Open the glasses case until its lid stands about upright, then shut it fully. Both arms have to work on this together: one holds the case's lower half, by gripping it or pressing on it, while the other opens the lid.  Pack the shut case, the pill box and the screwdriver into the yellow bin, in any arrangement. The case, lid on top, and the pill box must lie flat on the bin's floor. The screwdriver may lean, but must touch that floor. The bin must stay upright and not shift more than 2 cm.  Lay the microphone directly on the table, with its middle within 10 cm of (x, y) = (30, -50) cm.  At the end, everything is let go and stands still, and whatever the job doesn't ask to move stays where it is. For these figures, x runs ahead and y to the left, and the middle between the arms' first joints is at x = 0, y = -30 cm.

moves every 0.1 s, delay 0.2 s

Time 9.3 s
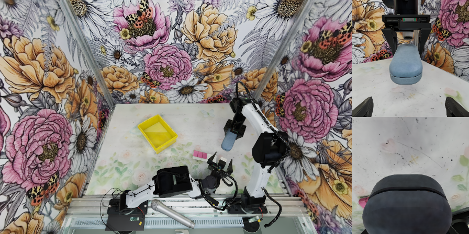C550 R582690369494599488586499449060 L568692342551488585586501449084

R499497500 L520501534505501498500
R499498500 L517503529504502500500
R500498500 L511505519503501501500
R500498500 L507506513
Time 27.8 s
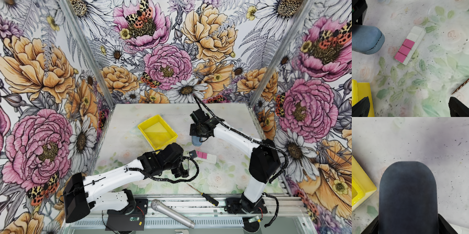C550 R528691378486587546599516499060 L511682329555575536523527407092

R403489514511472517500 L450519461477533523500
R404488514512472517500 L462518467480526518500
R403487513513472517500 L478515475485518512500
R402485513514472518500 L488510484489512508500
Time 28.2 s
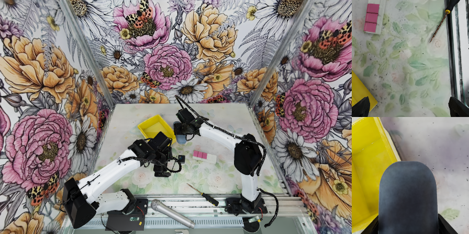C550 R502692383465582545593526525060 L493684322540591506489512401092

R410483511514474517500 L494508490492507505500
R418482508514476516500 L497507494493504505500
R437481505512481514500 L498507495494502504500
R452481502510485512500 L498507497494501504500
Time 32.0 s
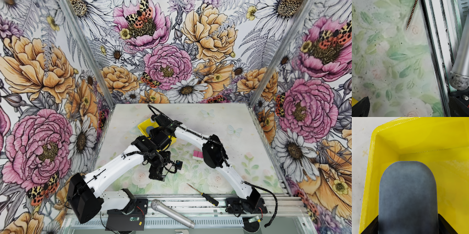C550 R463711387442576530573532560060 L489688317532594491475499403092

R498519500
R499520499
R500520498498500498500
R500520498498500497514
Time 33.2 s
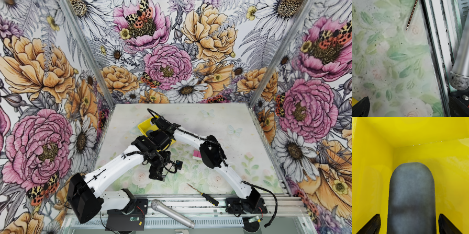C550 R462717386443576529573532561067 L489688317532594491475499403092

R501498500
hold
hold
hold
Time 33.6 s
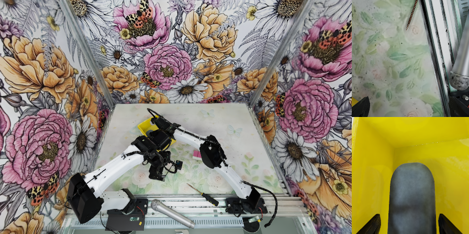C550 R462717386443577529573531561067 L489688317532594491475499403092

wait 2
R500493501501500501500
R501487501501500502500
R501470502503500504500
R502453503505500506500
R509435502507500508500
R516420500508500509500
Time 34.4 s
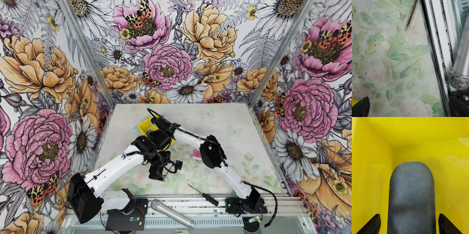C550 R462717386443577529573531560067 L489688317532594491475499403092

R532424495508499507500
R546435493507499505500
R565458488504499499500
R574474484503499496500
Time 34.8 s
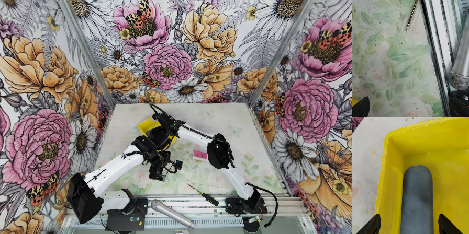C550 R466703384440574532572531562067 L489688317532594491475499403092

R577483480502498494512
R578486477502497494512
R577485477502496494517
R579488475501496493511
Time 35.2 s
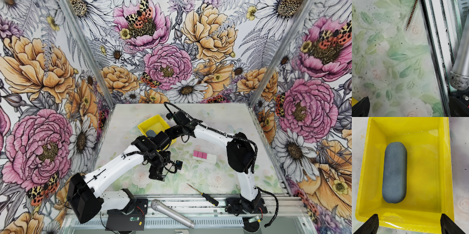C550 R492696378447578532575525562075 L489688317532594491475499403093

R580491472499496492510 L505500504
R581495469498495491500 L510501507
R582498467497495490500 L525505517
R582501466496495490500 L539507526
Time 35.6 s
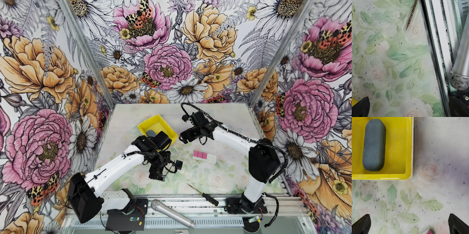C550 R518692372453582533576518562092 L489688317531594490475498403093

R582503464496494489500 L555516537
R582504462495494489500 L565523543503499498500
R581506460494493489500 L570529547503499498500
R580506459493493489500 L571530549504499497500
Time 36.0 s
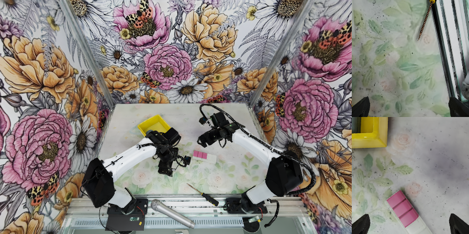C550 R545691365462587533578510562093 L501693325530595488475495403093

R579508457492492490500 L572531550505499497500
R577509455492491490500 L571531549505498497500
R568509456492491491500 L564528543504499498500
R559508458492490493500 L557525538503499499500
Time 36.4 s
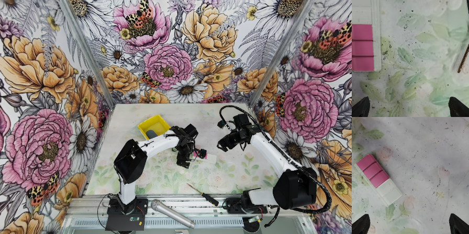C550 R573690358473591531579502562093 L523705340530595488475496403093

R539508465492490495500 L539517526
R525508471493491497500 L526511516
R509506478494493500500 L511505504
R501505483495495501500 L504501500
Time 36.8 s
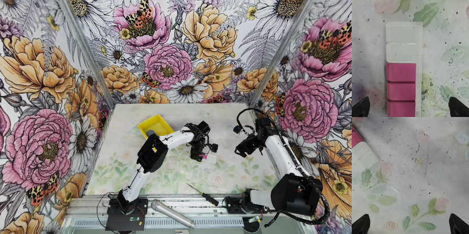C550 R593690351481594527577497564093 L541714353533594490475499403093

R498504486496498502500 L500501497
R497504487496499502500 L499502497500499503500
R497504488496500502500 L500501497
R497504488496500502500 L500501497
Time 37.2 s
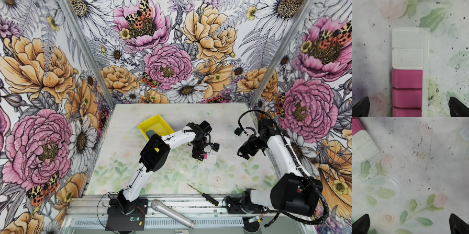C550 R595691349481595525573497568093 L543714354534594490475499403093

R497503489497500502500 L500501498
R497503491498500502500 L499502499
R498502495 L499502500
R498502498
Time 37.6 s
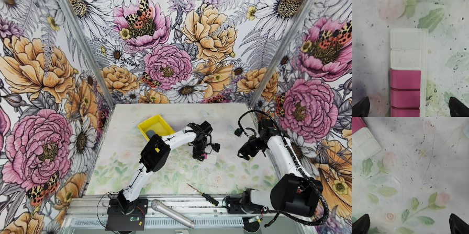C550 R595691347481595523573498568093 L543714353532594491476499403093

hold
hold
hold
hold
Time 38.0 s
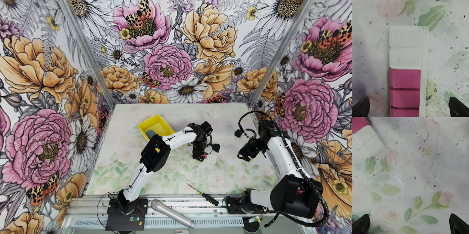C550 R594692346480595522573500568093 L542715353531595491476498403093

hold
L503501500500501500495
L506502500500501500495
L511510499500502500492
L513518497500502500492
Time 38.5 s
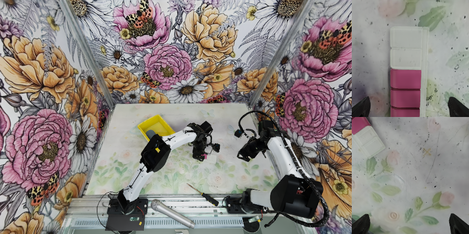C550 R594692346479595522573500568093 L543715354531595491476499403090

L511525497500502500492
L508527499500501500492
L505520502501500499494
L502515502
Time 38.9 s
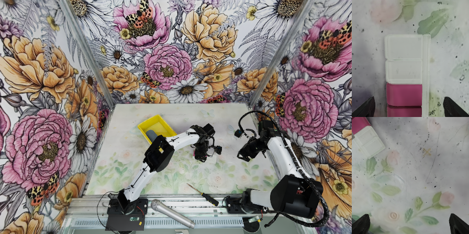C550 R594692346479595522573500568093 L546719352530595490474498403080

L501510501
L500507500
L499506500
L498506499
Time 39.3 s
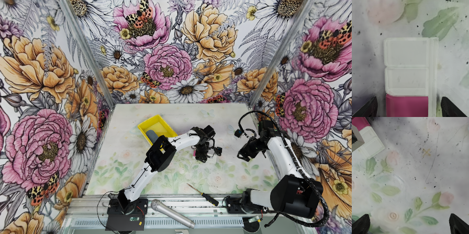C550 R594692346479595522573500568093 L547723353531595490474499404074

L498506499500500500495
L498505499500500500495
L498504499500500500492
L499501500500500500492
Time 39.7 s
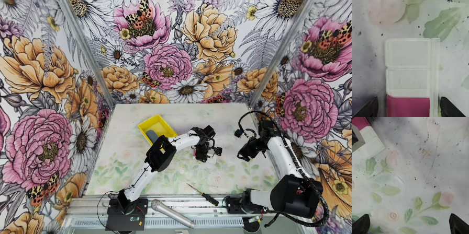C550 R594692346479595522573500568093 L547724353531594491474499404071

L498501499500500500492
L498501498499500501492
L494495499499496501492
L490490501498493502492
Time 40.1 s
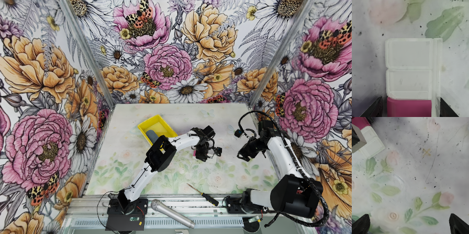C550 R594692346479595522573500568093 L548724354532594492474500403060

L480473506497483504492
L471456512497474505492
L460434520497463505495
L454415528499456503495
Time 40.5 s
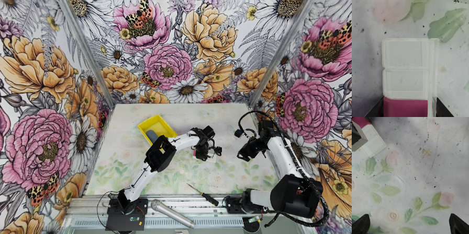C550 R594692346479595522573500568093 L546724353531595491481497402053

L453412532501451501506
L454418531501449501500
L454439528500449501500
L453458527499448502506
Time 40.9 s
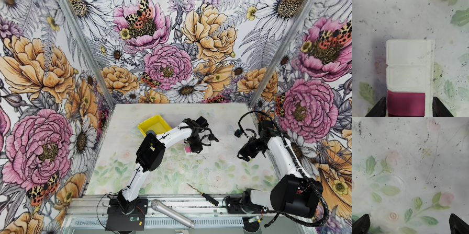C550 R594692346479595522573500568093 L533706360526596500522494403052

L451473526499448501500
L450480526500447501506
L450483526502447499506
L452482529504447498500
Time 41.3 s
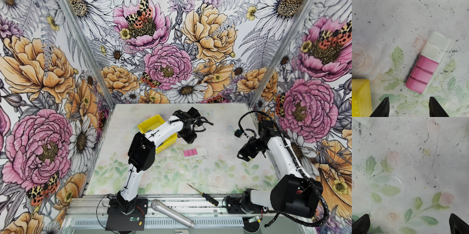C550 R594692346479595522573500568093 L519697368520597509566493425046

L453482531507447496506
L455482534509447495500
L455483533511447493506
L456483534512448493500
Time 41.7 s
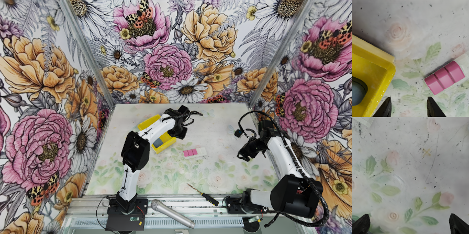C550 R594692346479595522573500568093 L504698375511598515594494467041

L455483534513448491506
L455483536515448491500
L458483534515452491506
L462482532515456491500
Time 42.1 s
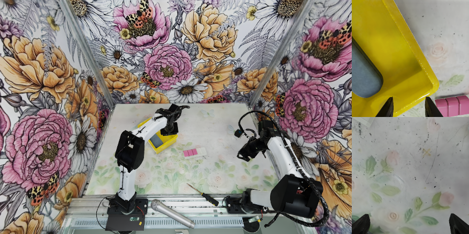C550 R594692346479595522573500568093 L492700381505597523599492511037

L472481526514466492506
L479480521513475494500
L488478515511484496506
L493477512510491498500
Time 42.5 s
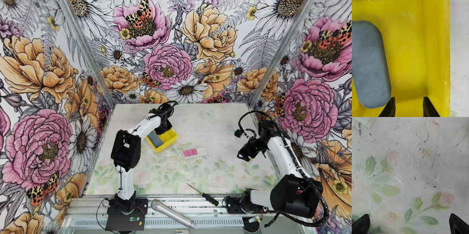C550 R594692346479595522573500568093 L480702388499595530585485551032

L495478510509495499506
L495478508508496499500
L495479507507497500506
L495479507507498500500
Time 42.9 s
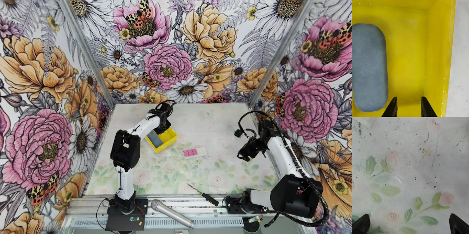C550 R594692346479595522573500568093 L478701390498594534578481559027

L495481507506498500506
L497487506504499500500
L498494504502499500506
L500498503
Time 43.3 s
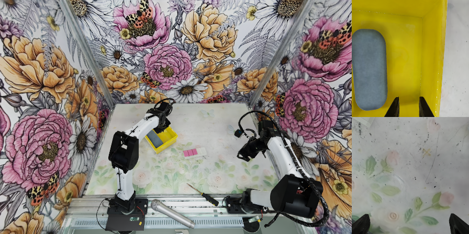C550 R594692346479595522573500568093 L478698391497593537577478560023

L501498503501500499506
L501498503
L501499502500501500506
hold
